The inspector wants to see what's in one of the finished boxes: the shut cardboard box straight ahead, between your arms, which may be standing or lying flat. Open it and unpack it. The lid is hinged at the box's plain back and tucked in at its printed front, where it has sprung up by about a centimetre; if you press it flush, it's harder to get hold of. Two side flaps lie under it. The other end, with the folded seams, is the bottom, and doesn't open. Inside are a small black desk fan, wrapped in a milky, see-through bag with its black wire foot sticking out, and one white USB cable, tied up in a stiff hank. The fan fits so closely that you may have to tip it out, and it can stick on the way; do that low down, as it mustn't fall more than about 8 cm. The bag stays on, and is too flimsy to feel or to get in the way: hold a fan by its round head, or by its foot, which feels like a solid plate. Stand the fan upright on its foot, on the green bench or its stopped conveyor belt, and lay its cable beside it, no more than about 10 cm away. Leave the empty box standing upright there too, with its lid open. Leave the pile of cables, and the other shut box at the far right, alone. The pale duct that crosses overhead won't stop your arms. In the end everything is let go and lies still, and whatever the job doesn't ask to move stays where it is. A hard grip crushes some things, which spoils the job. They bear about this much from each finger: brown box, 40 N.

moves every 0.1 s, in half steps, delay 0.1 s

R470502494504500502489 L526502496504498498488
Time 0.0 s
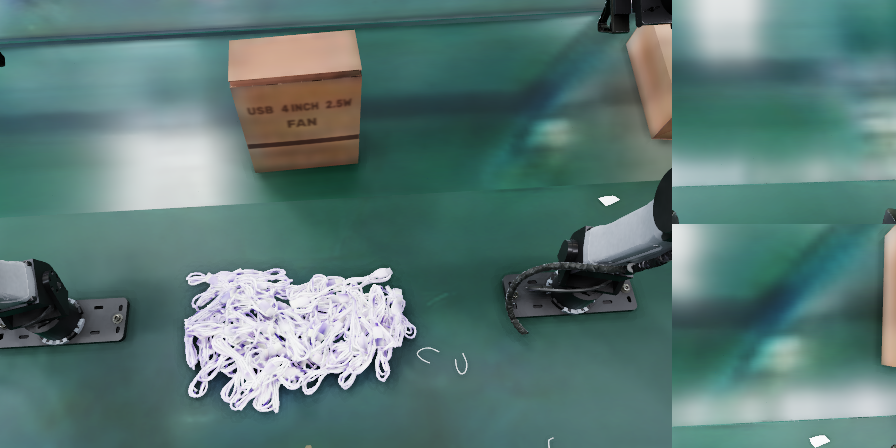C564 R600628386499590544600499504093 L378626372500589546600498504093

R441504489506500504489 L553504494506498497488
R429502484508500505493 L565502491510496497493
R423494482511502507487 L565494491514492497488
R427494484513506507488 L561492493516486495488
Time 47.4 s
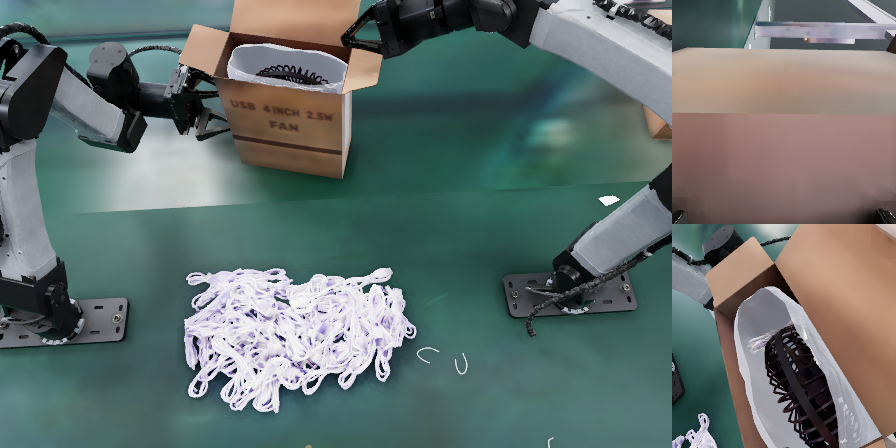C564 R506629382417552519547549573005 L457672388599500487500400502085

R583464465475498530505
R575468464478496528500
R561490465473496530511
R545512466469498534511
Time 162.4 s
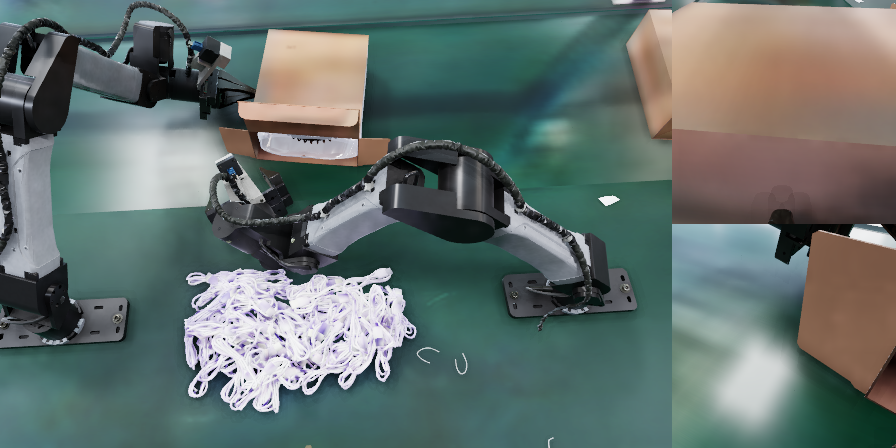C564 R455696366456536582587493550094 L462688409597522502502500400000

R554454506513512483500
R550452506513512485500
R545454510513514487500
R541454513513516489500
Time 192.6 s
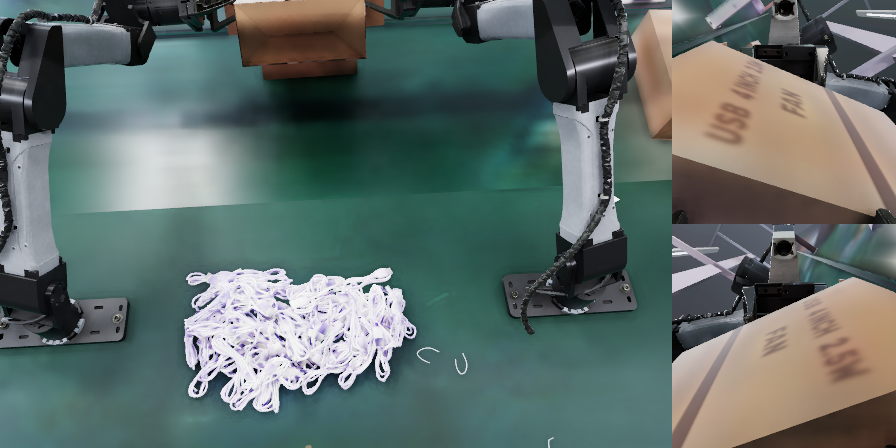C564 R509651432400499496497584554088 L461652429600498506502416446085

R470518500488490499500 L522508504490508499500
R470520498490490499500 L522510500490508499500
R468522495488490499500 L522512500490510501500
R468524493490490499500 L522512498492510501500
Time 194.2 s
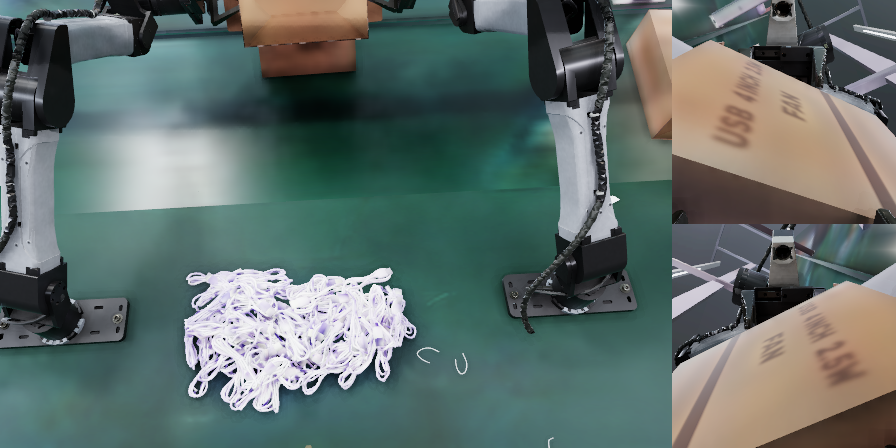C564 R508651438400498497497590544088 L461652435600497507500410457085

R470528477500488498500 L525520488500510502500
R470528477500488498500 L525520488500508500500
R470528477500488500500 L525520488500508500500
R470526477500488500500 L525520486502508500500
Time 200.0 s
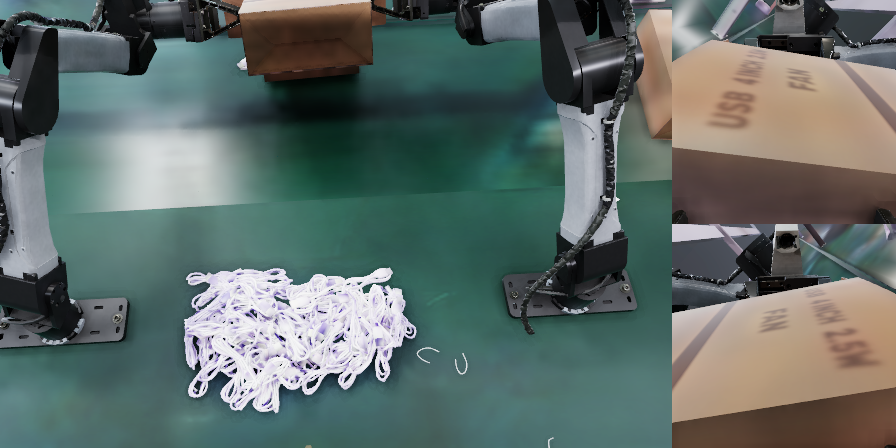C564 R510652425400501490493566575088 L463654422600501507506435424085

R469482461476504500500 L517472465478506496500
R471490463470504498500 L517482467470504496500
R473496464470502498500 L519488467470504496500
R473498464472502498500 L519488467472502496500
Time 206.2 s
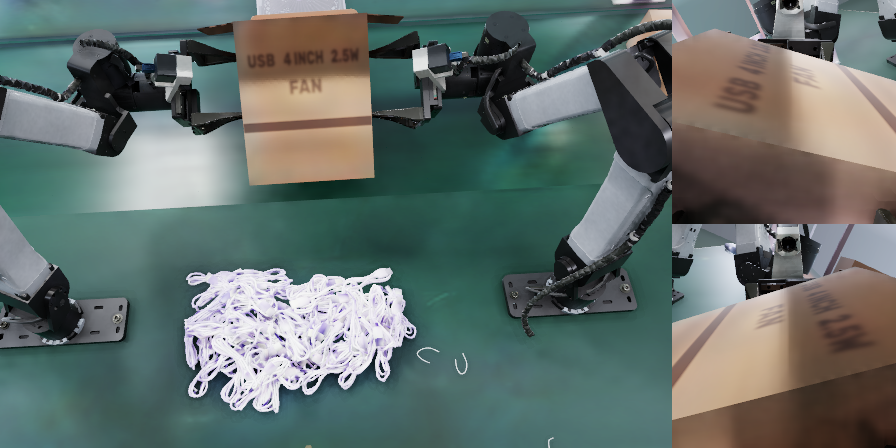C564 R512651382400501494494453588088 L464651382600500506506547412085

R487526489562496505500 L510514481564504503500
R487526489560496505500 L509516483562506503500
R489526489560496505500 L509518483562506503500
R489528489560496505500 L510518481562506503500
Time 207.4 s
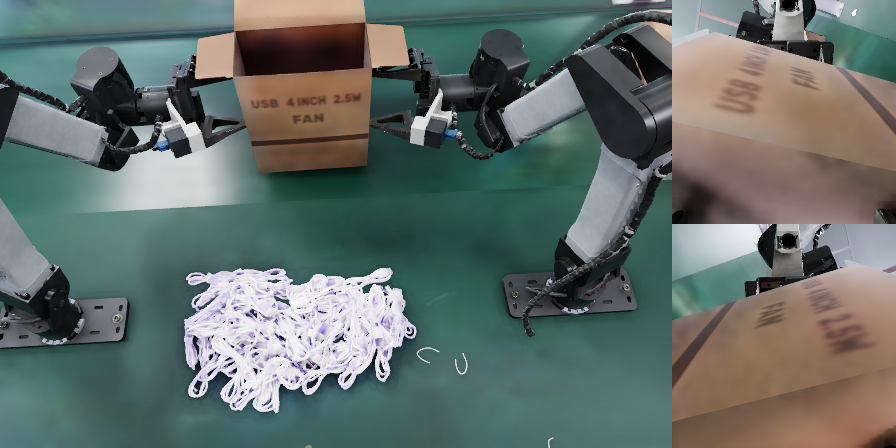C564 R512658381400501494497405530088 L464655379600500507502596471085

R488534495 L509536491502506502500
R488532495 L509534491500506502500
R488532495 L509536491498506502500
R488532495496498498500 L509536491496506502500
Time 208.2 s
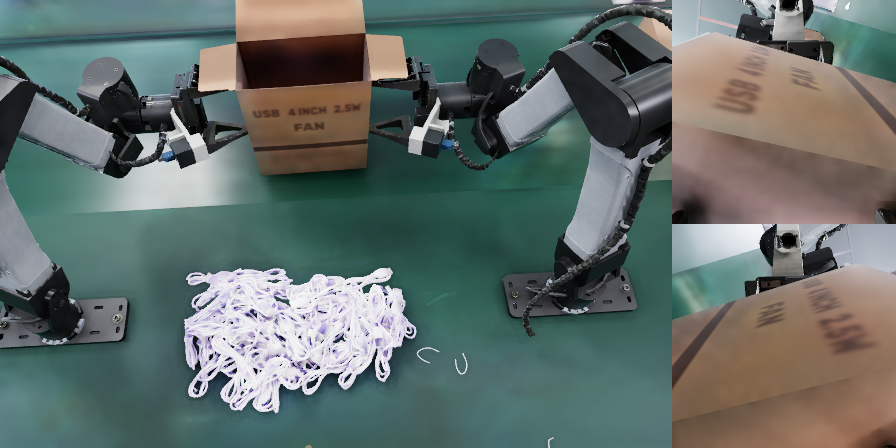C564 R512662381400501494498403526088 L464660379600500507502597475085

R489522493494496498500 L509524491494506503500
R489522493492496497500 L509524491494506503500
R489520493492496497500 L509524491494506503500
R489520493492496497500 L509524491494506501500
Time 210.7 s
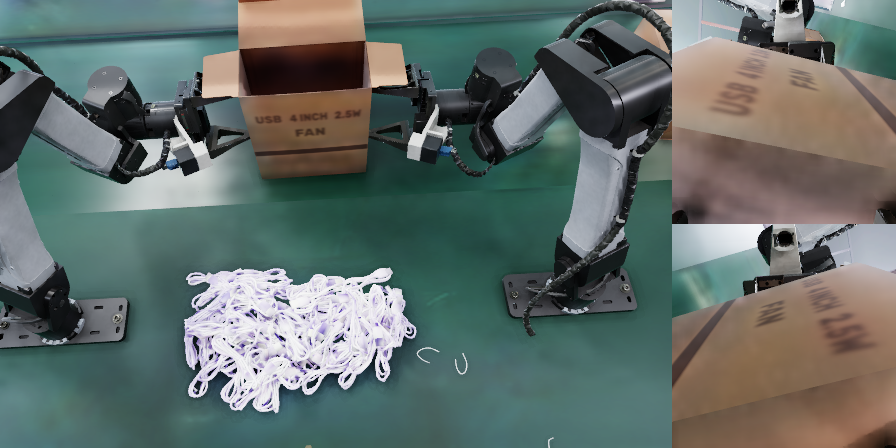C564 R512666381400500495498403525088 L464663379600499507503598479085

R491530493494496498500 L507536493488504505500
R491530493494496496500 L507536493488504505500
R491530493492498495500 L507536493488504505500
R490530495492498495500 L507534493488504505500
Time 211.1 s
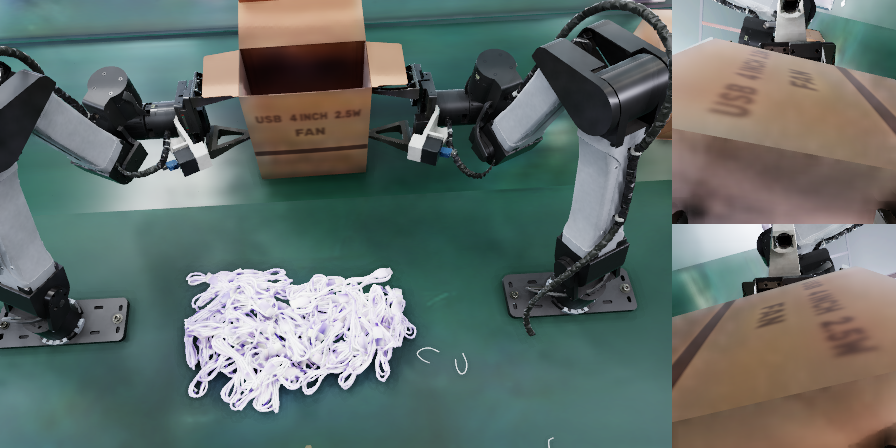C564 R512666381400500494499403523088 L464663379600499507503598479085

R491530493492498495500 L507536493488504505500
R491530493492498495500 L507534493488504505500
R490530495492498495500 L507534493488504505500
R490530495492498495500 L507536493488504505500
R490530495492498495500 L507536493488504505500
R490530495492498495500 L507534493488504505500
R491530493492498495500 L507536493488504505500
R490530495492498495500 L507536493488504505500
R490530495492498495500 L507536493488504505500
R498526496494498496500 L499530494490504503500
R508520497496498498500 L492524495494502503500
R516516497 L484518497498502502500
R524510498498498500500 L478514498500500500500
R546510508484502497500 L454514502482498503500
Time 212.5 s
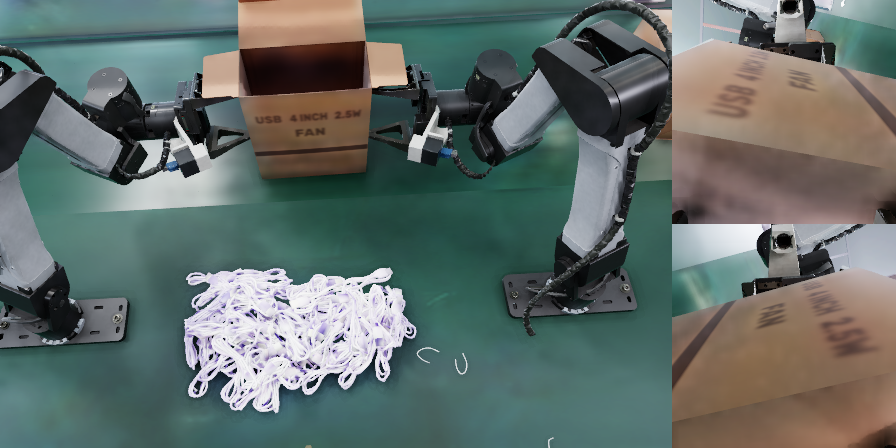C564 R512666381400500494499403523088 L464663378600498506503598481085

R567510518468506493500 L429512512466494503500
R582508527457510490500 L410510523450490504500
R588506529449510490500 L399504528442486503500
R569510536443512489500 L411504533440482499500
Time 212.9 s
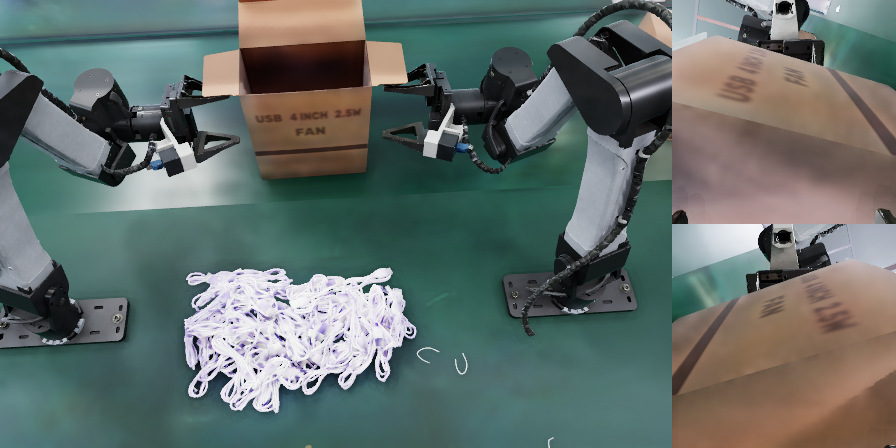C564 R519666382400501495498405532088 L457664378600500508502595470085

R553516542439512489500 L425510536436480497500
R540518551435516489500 L432512545436474493500
R535514563437518489500 L434510549436472493500
R534510569439520489500 L429506552437468491500
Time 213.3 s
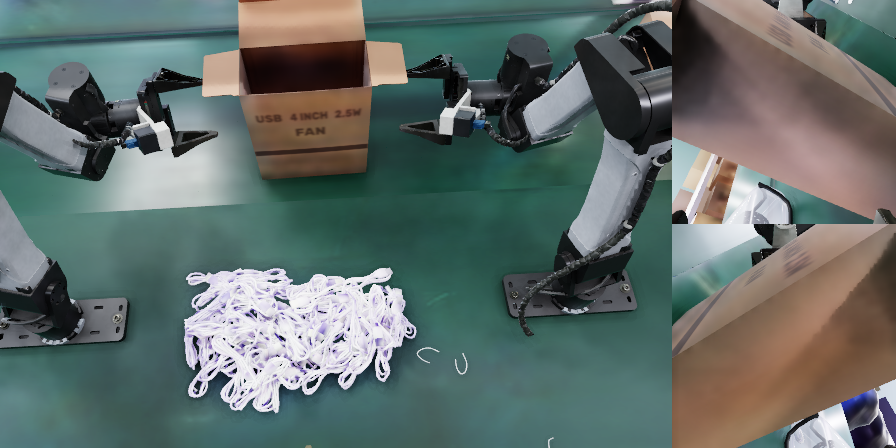C564 R525666387400505500496416554088 L449663382599502515507585448085

R536512571439524489500 L429502556439466491500
R536514571437526489500 L427502558439464491500
R538514571437526489500 L427502560439462491500
R538512571439526489500 L427502562441462491500
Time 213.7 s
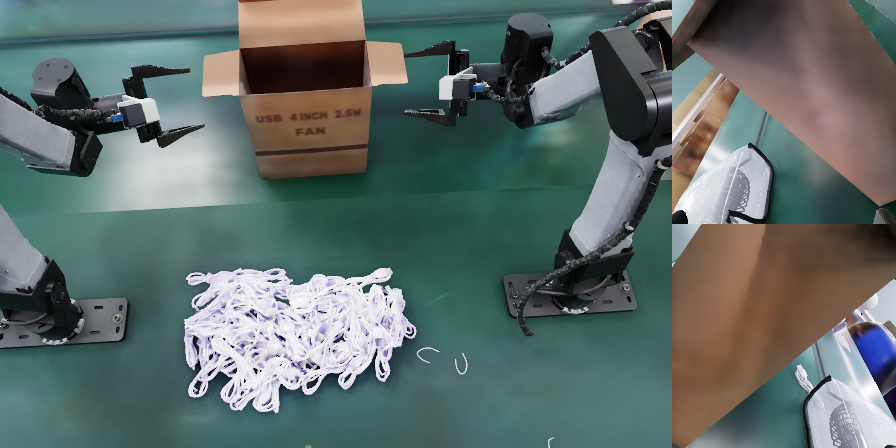C564 R527666397401512507497434575088 L441663388596505528518566427085

R540512572439526489500 L426500564441462489500
R538520573439526489500 L424502564441462489500
R536526575437526489500 L425504562441460489500
R531542585435528489490 L423504562443460491500
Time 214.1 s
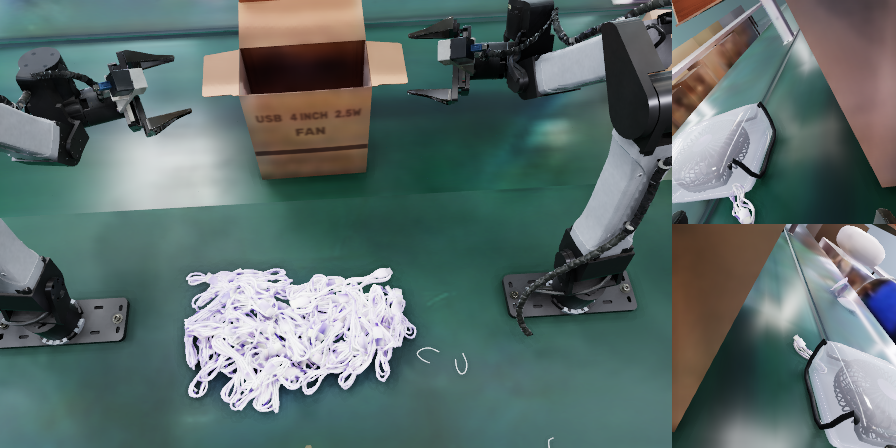C564 R529664407402518513502451587088 L435663396591510540532545417085

R527560590433528490490 L423502560443462491500
R527562566445524491495 L434504547456470492500
R527558564448522494493 L436506541458470493500
R525548560454520494494 L439510535460472493500
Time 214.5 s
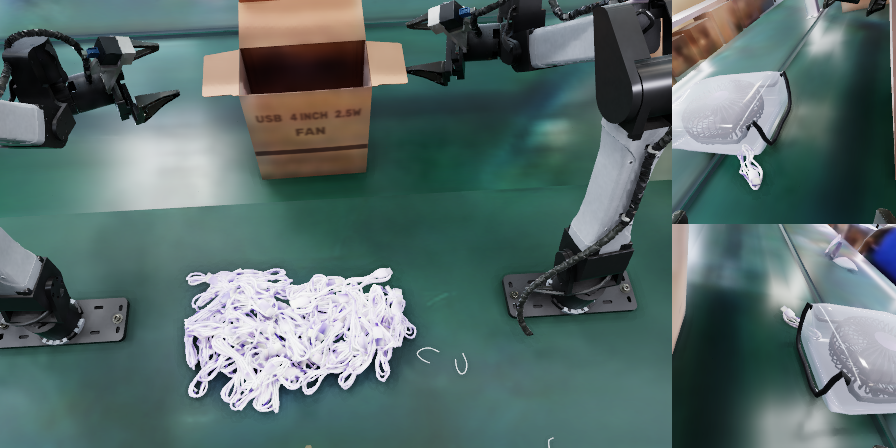C564 R529669417404525516508470595077 L430662401586516547542528414085

R524542570458520495500 L437502539462472493500
R526538550466518495500 L443496533474476494500
R527540540466516497493 L447494530476478494500
R527540538468514497493 L450496526478480494500
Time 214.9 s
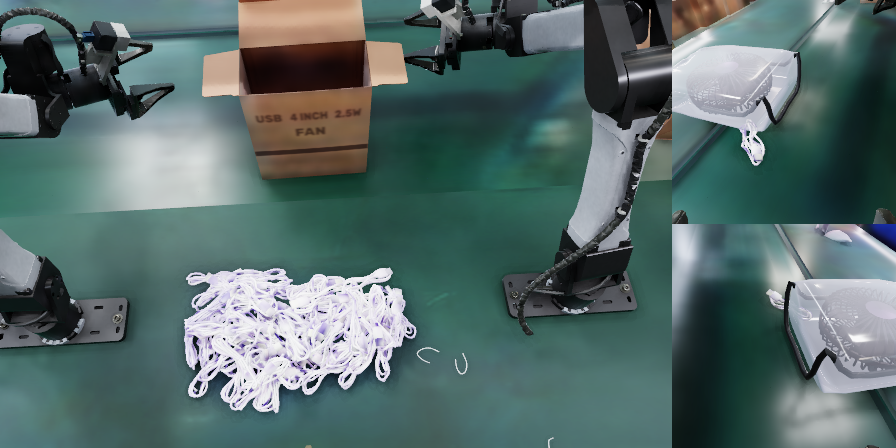C564 R528671424406529518513482598071 L426664405583522551549514414085

R527538542472514498500 L448492528482480495500
R527536540474514498500 L448490528486480495500
R527534534476512498500 L450490524486482497500
R527532534478512498500 L452488524488482497500
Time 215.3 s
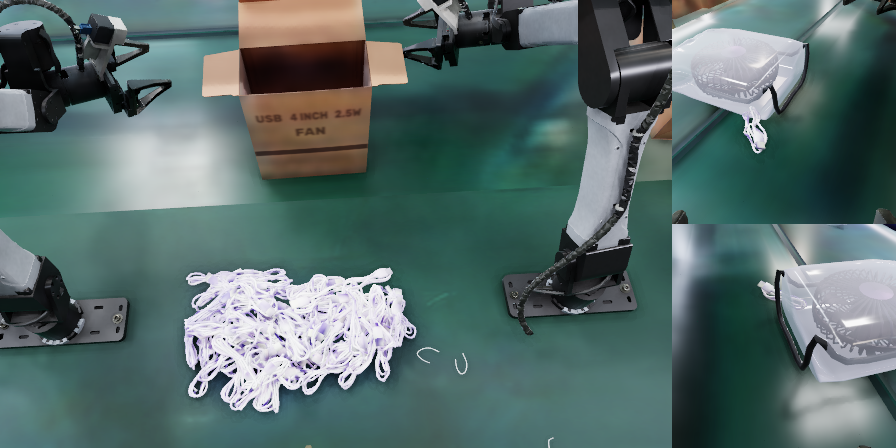C564 R528673428407532518516491598066 L425665406581526553553506415085

R527532532478512498500 L452486524490484497500
R527532532478512498500 L452488524490484495500
R528532528482510499500 L454488522492484495500
R528530522484508499500 L456490520494486498500
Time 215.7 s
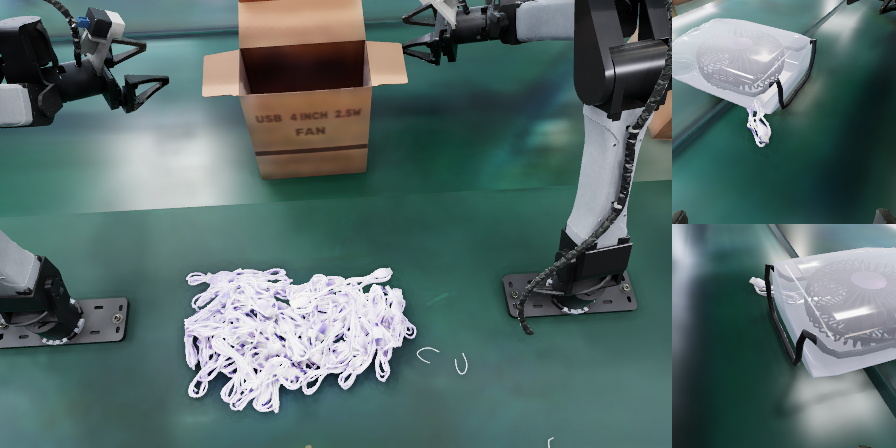C564 R528674430408534519518496598066 L423664407580528553555501417085

R529528516486508499500 L458490517498488498500
R529526516488508499500 L460488517500488498500
R527524516490508501500 L460488517500488498500
R527524518490506501500 L460488517500488498500
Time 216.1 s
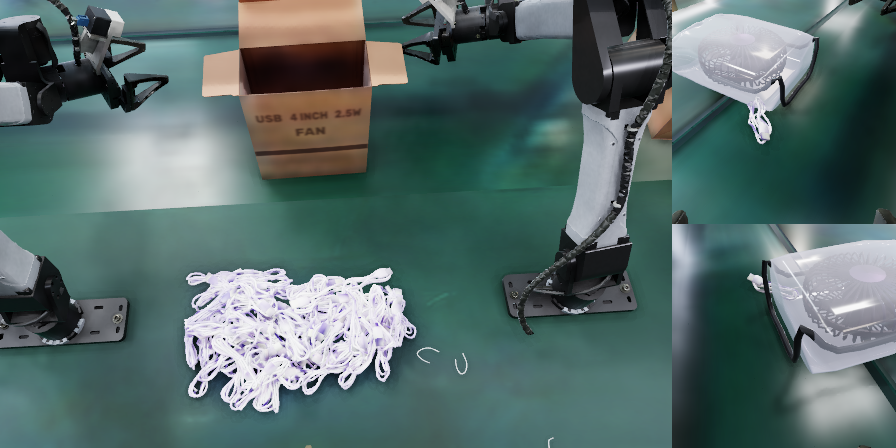C564 R528675431408535518519498598066 L423665408579529554557499418085

R525520516492506501500 L467488515502492498500
R517512509 L483490509
R506502500 L496494504
R498496498
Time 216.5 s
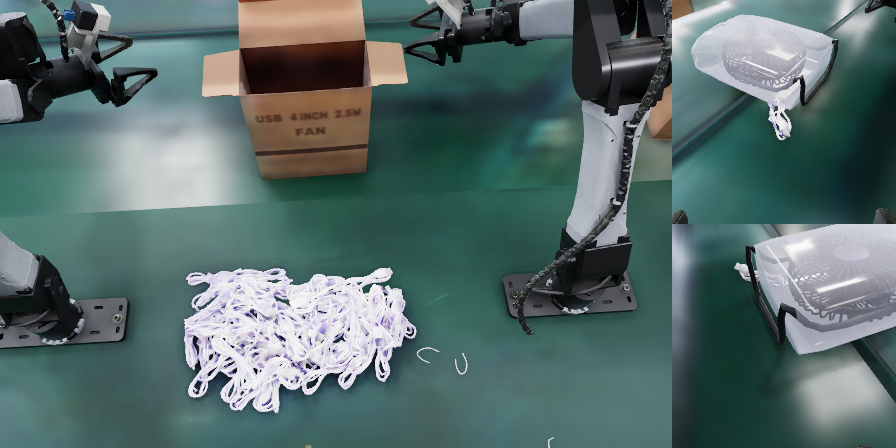C564 R532678433409536520522502597066 L418663410576529558561499420085

R496496496
R496498496
R498498498
R498498498
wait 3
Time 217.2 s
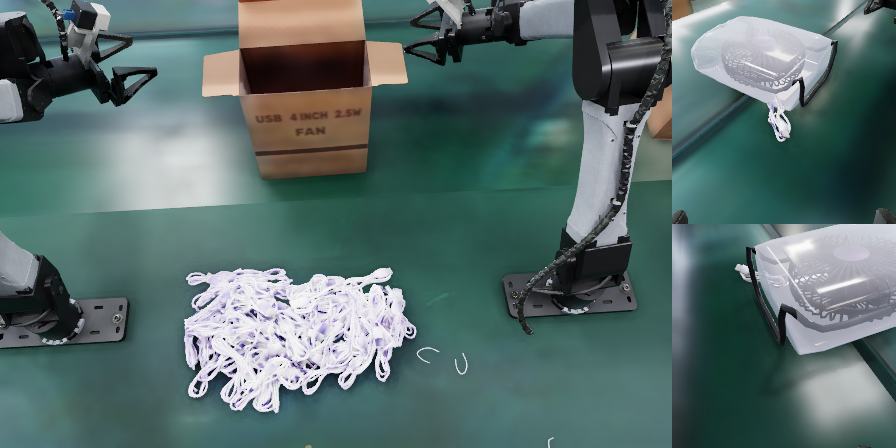C564 R532678433409535520522502597066 L418663410577528558560499420085

R475514506502492502494
R451530514502484504494
R455532514502486504492
R441538511501482506488
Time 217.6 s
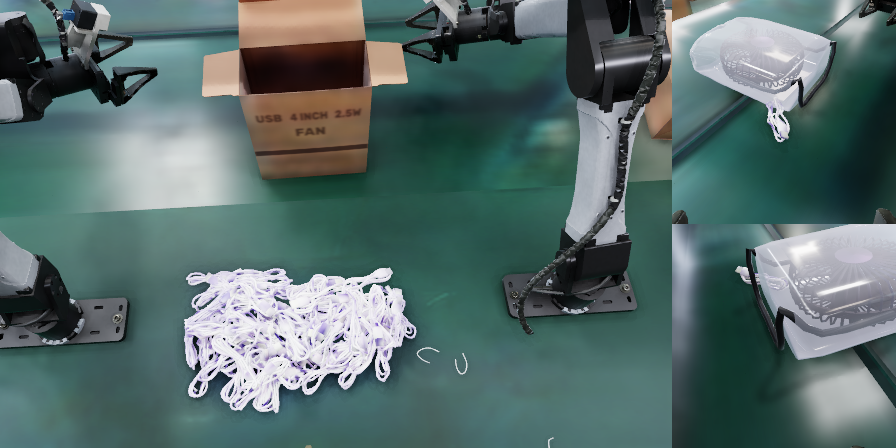C564 R528681436407534516518503598058 L418663410577528557560499420085

R437536509503478508488
R449522516505482506492
R443530513505480506488
R439534509503478506489
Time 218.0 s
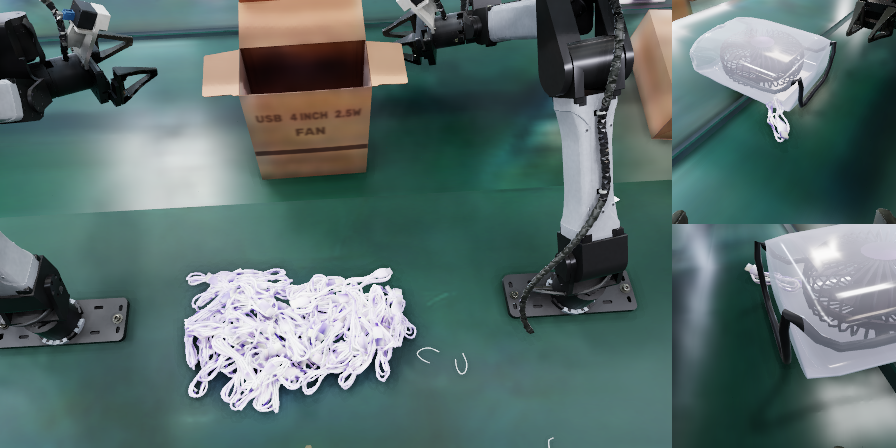C564 R520686437405531508510503599044 L418663410577528557560499420085

R449530508503482506494
R448534498498484504494
R448534494496488504495
R444524499500492502500
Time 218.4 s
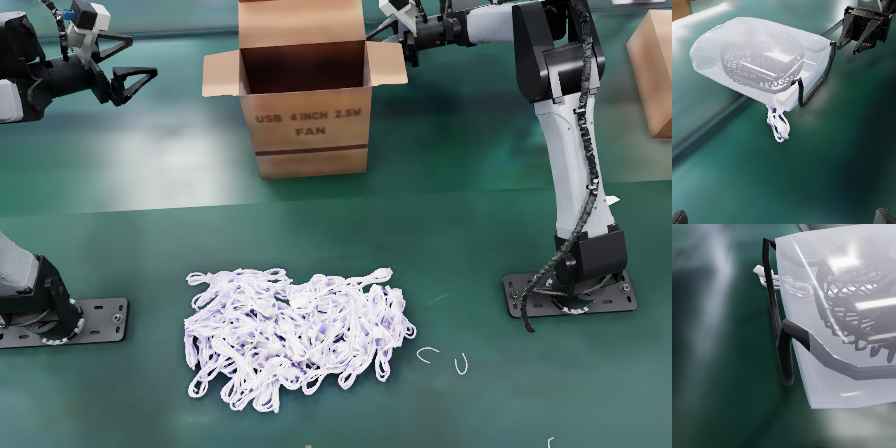C564 R512691440404528501501502600032 L418663410577528557560499420085

R444522497
R446518498
R452514504
R467510509
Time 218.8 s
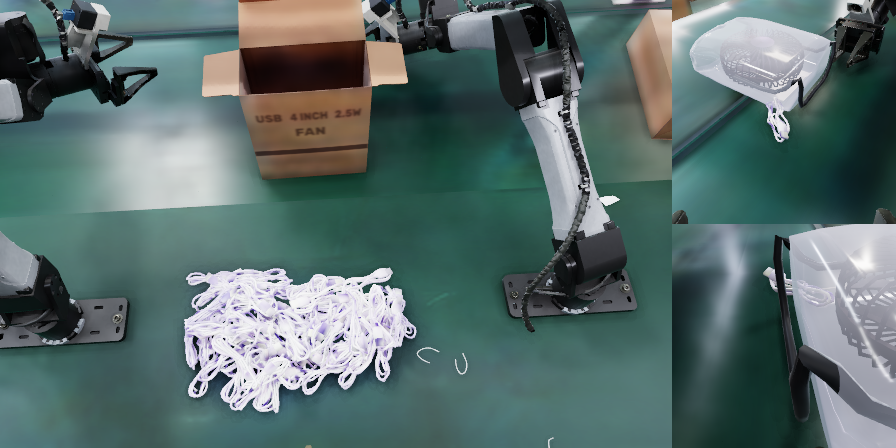C564 R503694438404526496496503600031 L418663410577528557560499420085

R471510512
R471508512502504498500
R469508511502504496500
R473508508502504496500
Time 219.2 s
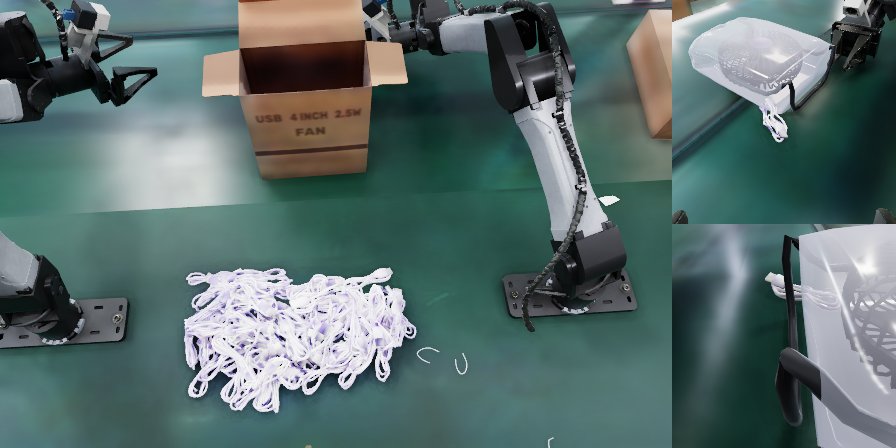C564 R500694438403525495496503600031 L418663410577528557560499420085

R475510506502506496500
R477510508502506496500
R477512510504506496500
R475512510504506496500
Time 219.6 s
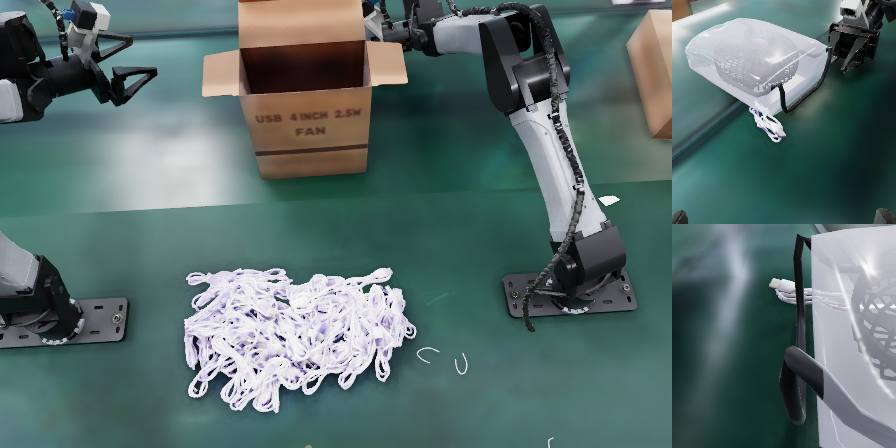C564 R497694438403525495495504600031 L418663410577528557560499420085

R475512510504506496500
R481510510504506496494
R487510511504506496494
R491510511504506496488
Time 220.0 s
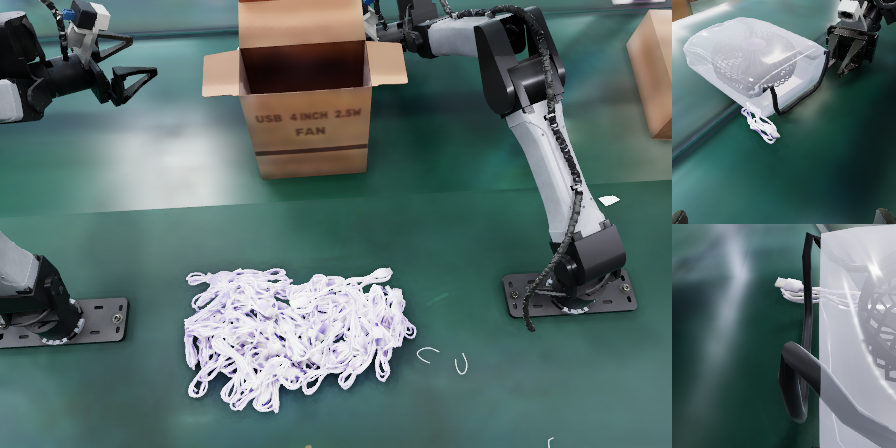C564 R494694438403526495495503600027 L418663410577528557560499420085

R493510511502506496488
R493510509502506496489
R493510509502506496491
R494510505502504498493
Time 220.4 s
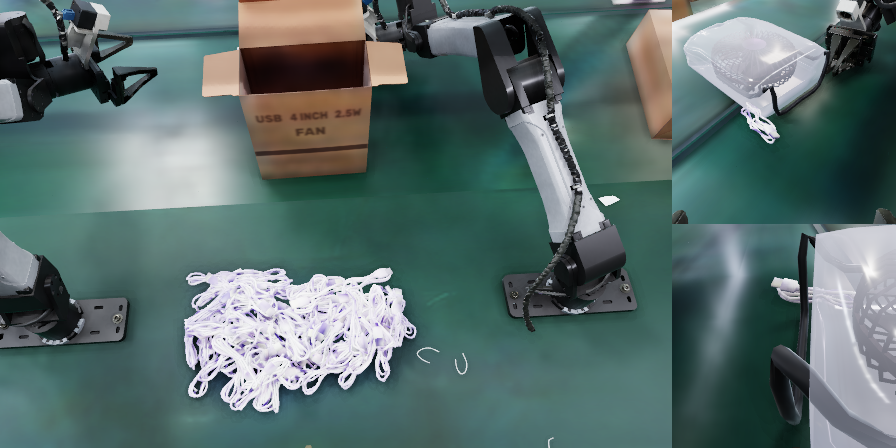C564 R494695439404526496497503600010 L418663410577528557560499420085

R496506504502502498495
R498502504
hold
hold
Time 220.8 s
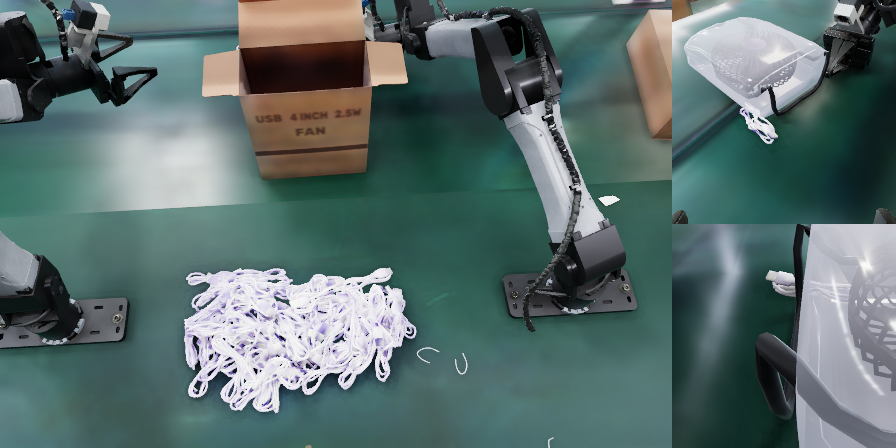C564 R493696439404527498498502600000 L418663410577528557560499420085

hold
hold
hold
hold
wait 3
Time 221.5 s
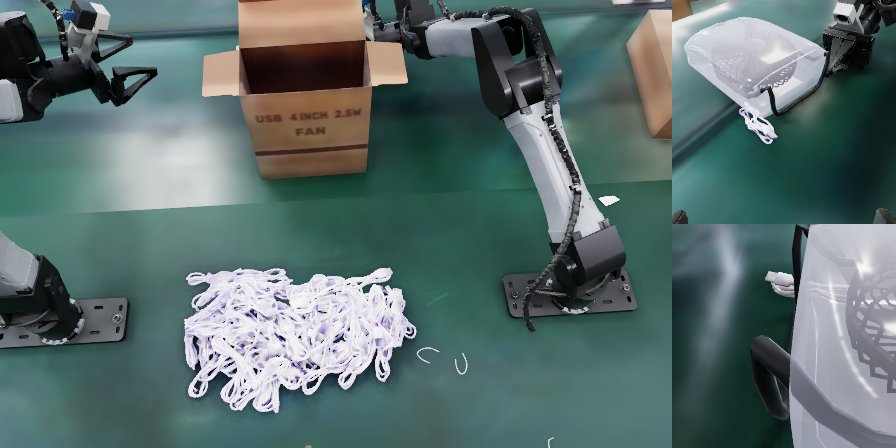C564 R493696439404527498498502600000 L418663410577528557560499420085

hold
hold
R524490500498502502508
R548480502494502501508
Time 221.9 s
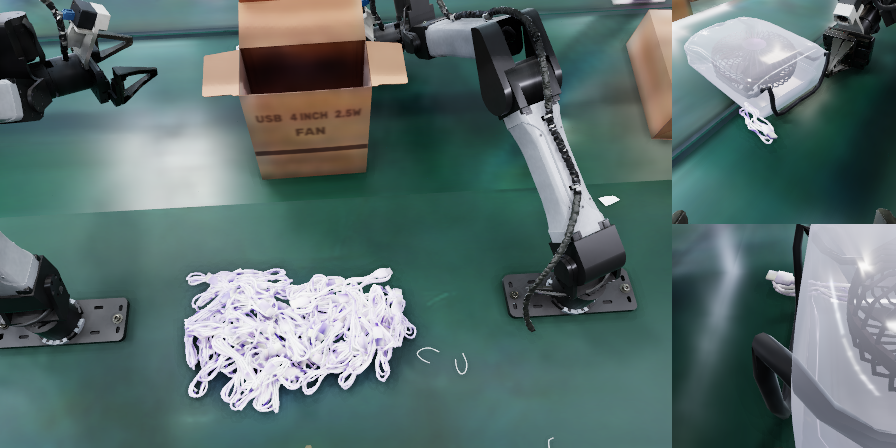C564 R493696439404528498498502600000 L418663410577528557560499420085

R564470505482506501517
R571450512474510502512
R563444517462516501519
R543438516456516502513
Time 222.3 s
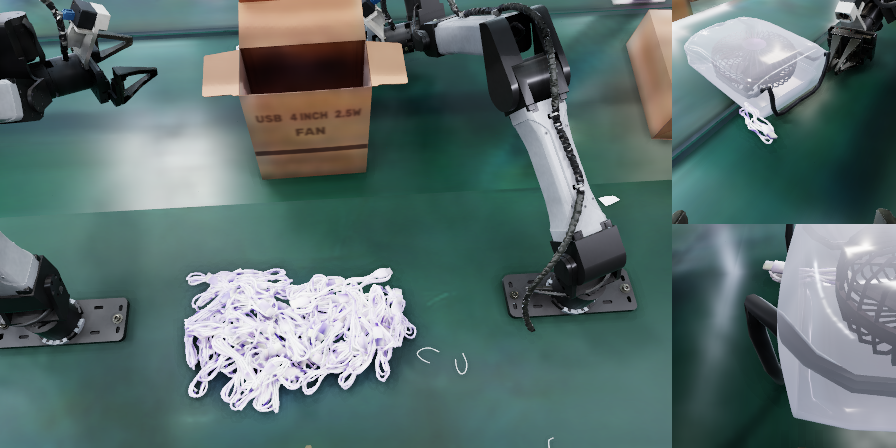C564 R500696440404528498501510599020 L418663410577528557560499420085

R523434510452516502520
R515430509450516504513
R511424513450516504519
R512422519452518504512
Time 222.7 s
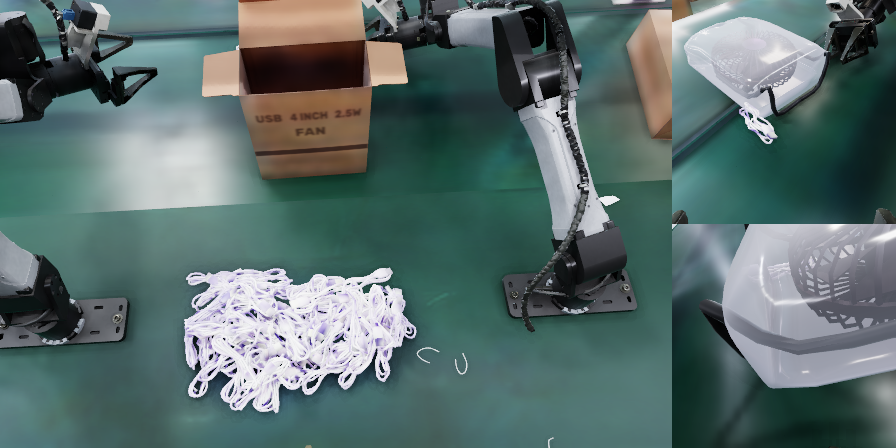C564 R504694442404529500511536592048 L418663410577528557560499420085

R508422521452520504515
R508428521452520504509
R506432523452522502511
R506432525454524502507
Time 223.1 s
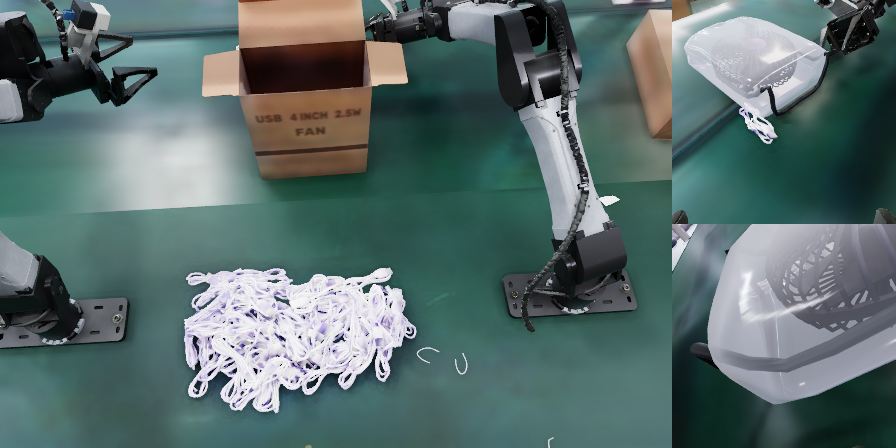C564 R504691444404529500517556581064 L418663410577528557560499420085

R504440524454524502509
R502446522454524500505
R498444524454524500507
R496448526454524500505
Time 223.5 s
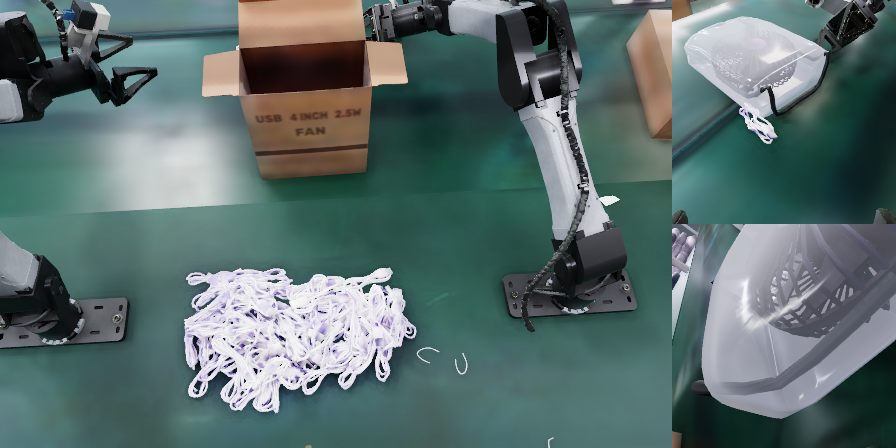C564 R504688446405530503525574562074 L418663410577528557560499420085

R496458524452524500507
R496468520452524500500
R495480518448524500506
R491490515446524500500
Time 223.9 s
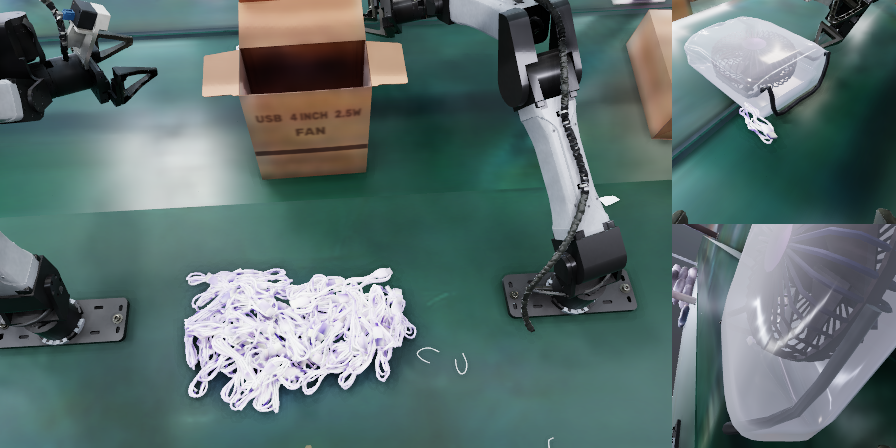C564 R503682449405531506531587539083 L418663410577528557560499420085

R489494515446522500506
R489502513446522498505
R489512513444522497507
R491514511442524497500
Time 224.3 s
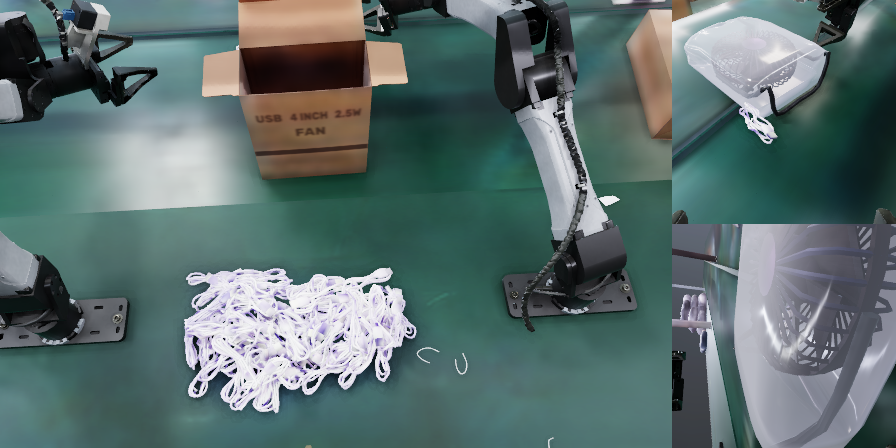C564 R501680451406532508533593518090 L418663410577528557560499420085

R495514510458518497500
R500510506472512498500
R502508504486508499500
R504508504492506497500
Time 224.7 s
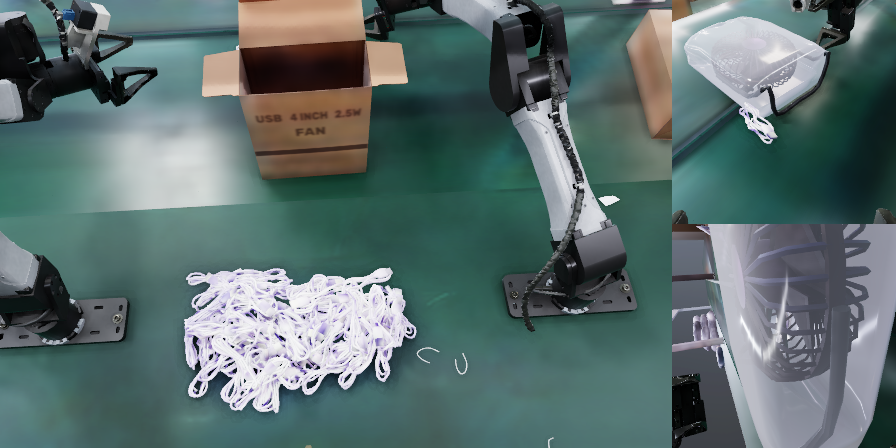C564 R500680452406534508534594498093 L418663410577528557560499420085

R502506504496504498500
R502506504
R502504504
R502502504
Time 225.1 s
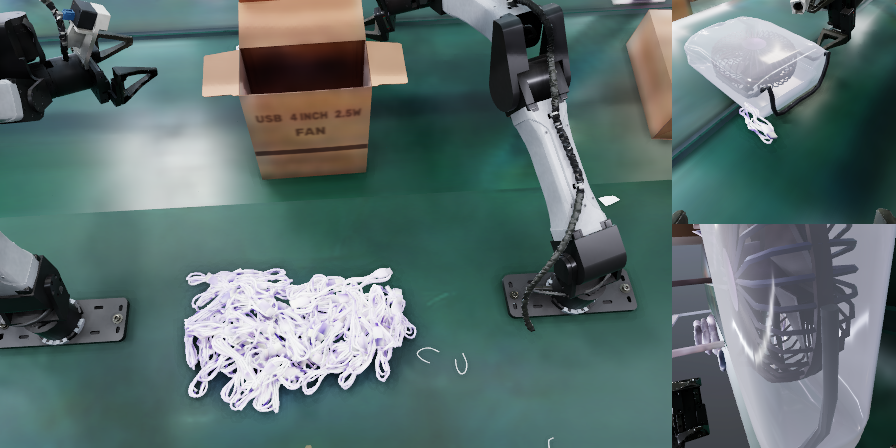C564 R500681452407535508535594495093 L418663410577528557560499420085

hold
hold
hold
hold
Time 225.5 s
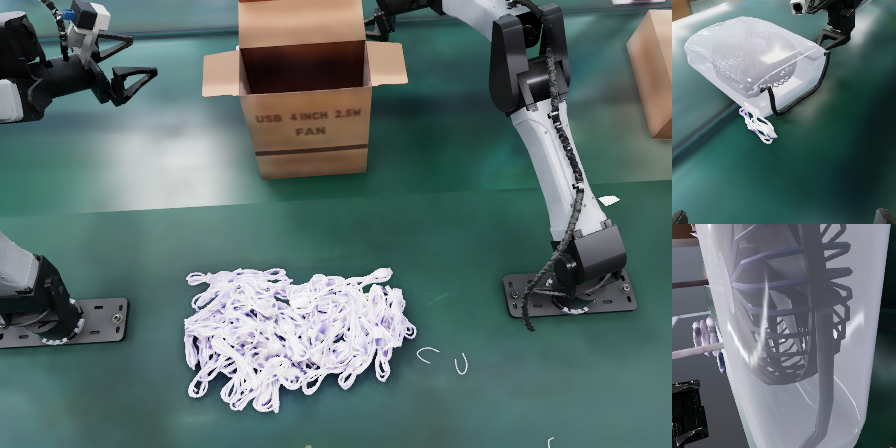C564 R500682452407536509535593494093 L418663410577528557560499420085

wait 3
R490510499500504504500
R478522498501510510500
R468532497501512512500
R460518497505514514500
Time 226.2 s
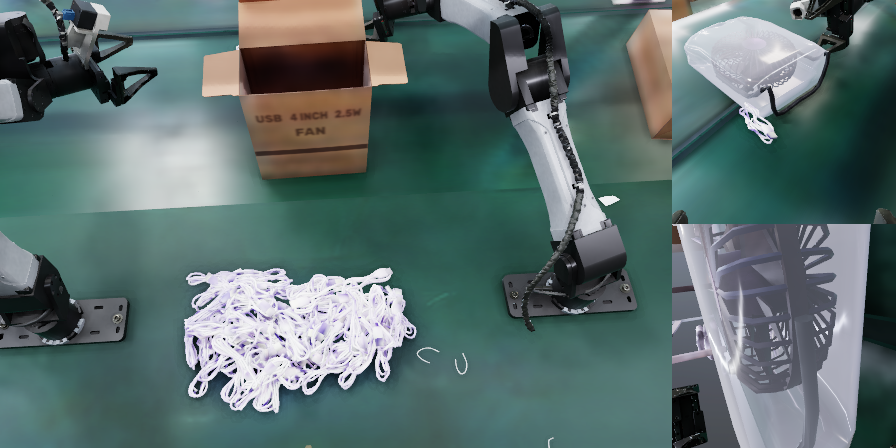C564 R499688452407534510533594490093 L418663410577528557560499420085

R451484506511510513500
R452488504507508509500
R453492504504506504500
R459496509504504504500
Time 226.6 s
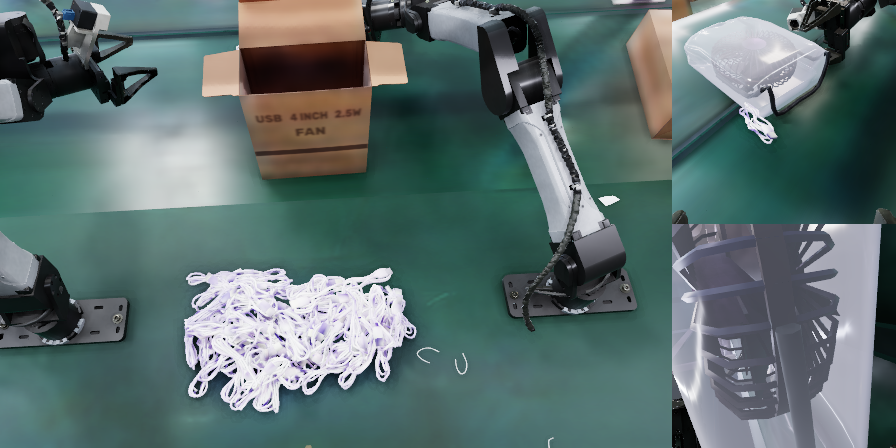C564 R493688452406530515529595492093 L418663410577528557560499420085

R465498513504504504500
R469496513
R477494510
R477496506
